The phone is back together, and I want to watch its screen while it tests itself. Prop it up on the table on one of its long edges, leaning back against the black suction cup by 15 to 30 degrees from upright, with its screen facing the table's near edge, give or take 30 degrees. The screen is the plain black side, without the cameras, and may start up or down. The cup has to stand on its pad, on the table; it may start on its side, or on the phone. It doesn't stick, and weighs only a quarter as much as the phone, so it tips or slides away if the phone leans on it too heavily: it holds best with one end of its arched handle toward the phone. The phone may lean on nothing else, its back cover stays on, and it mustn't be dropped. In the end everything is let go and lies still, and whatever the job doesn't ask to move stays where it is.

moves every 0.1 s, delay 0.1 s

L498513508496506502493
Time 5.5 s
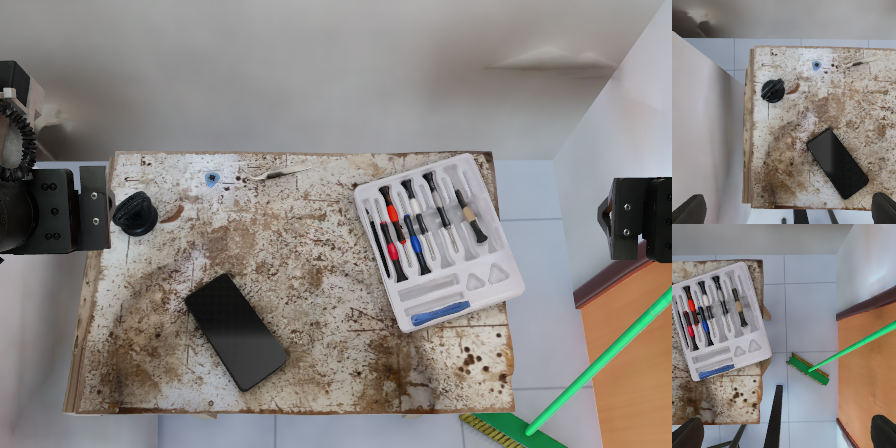C567 R573623310497591542600501503094 L433621312498587548600501503094

L496526515492513503493
L496525515492512503500
L495529519492515503493
L495529521493518504493
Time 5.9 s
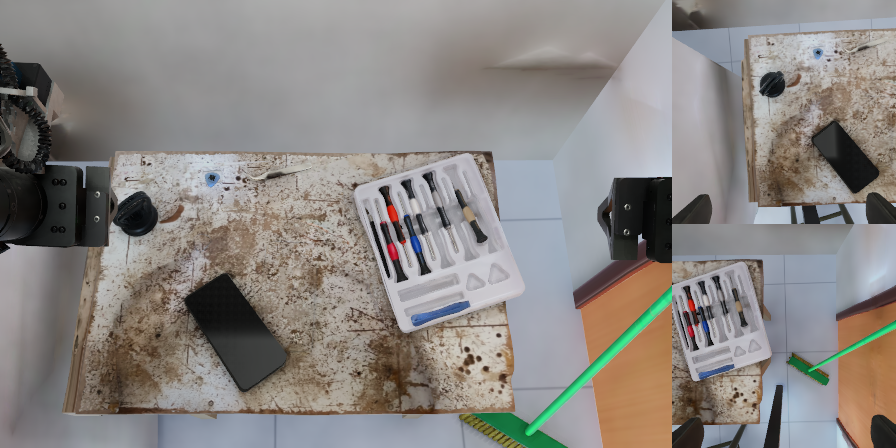C567 R573623310497591542600501503094 L432628315500592540600503494085

L496522517495515503500
L496528519493517503493
L495530520492519503493
L496524516494516502500
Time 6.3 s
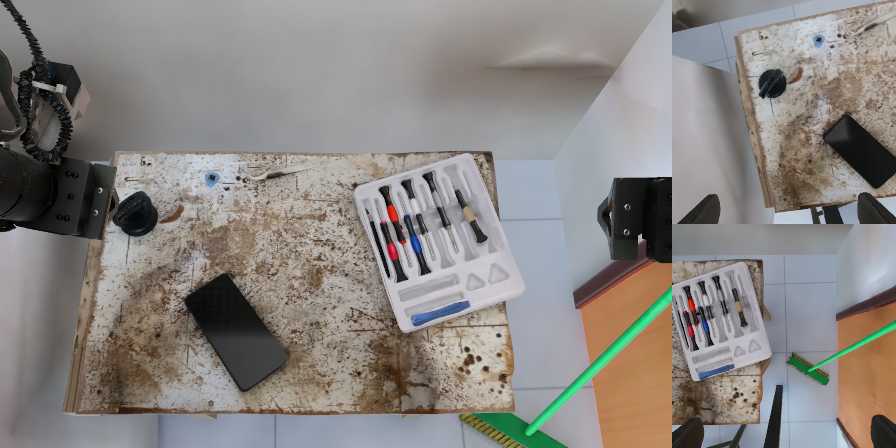C567 R573623310497591542600501503094 L431637320502595532598506479075

L496527518493517502493
L495527520493519503493
L496521516494515502500
L495524520493517503493
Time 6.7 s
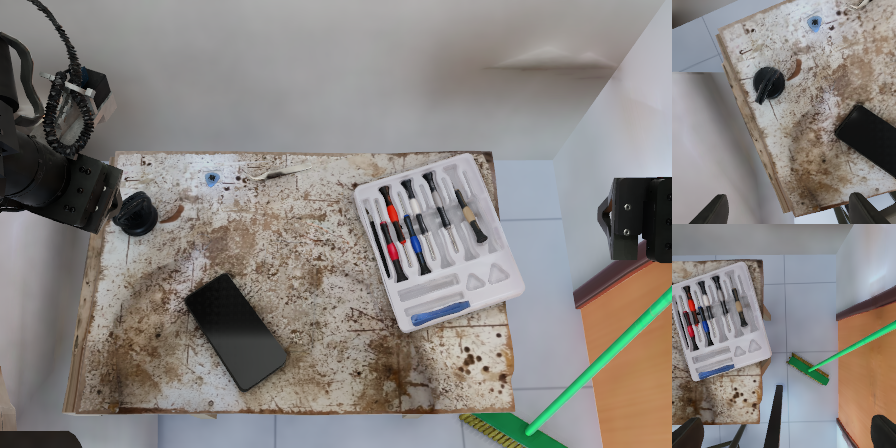C567 R573623310497591542600501503094 L430648326504598521593504464068

L494524521493519504493
L495517517495516504500
L494524517493517504492
L494526518492519505492
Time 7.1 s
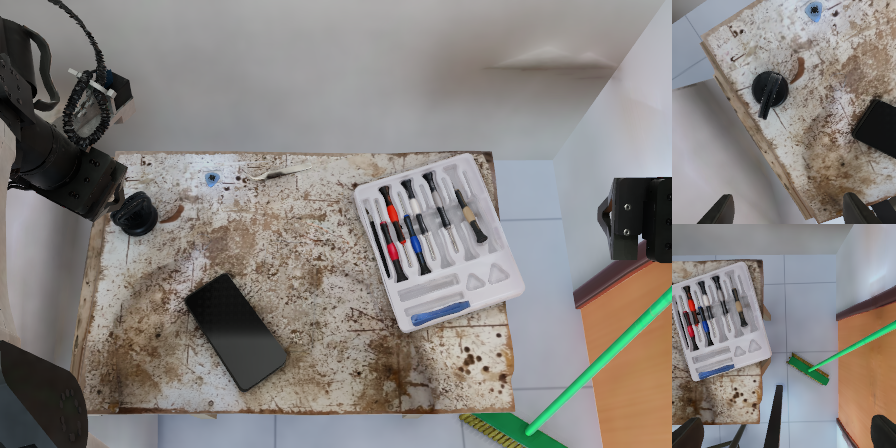C567 R573623310497591542600501503094 L428655330504599514587503451058

L495519516494516504500
L496524515492517504493
L497523514491517504493
L497520514492516503500
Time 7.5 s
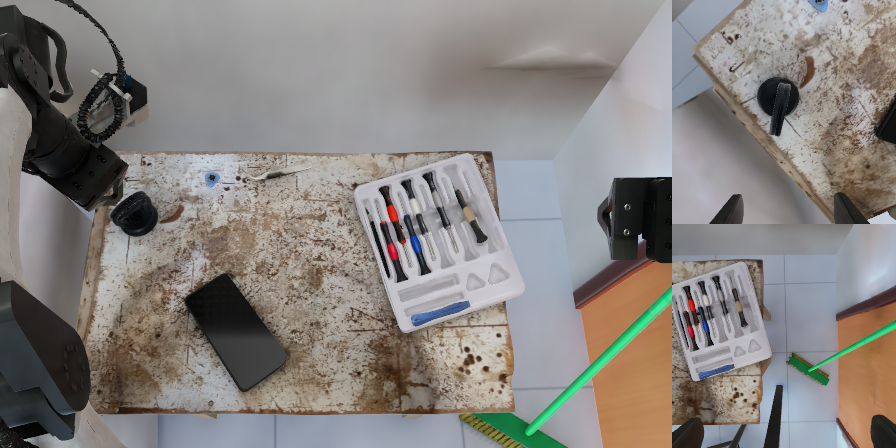C567 R573623310497591542600501503094 L426663337502600508579503439048

L499523506492513502500
L501521498493510501500
L501517497495507501500
L502519497495506501500
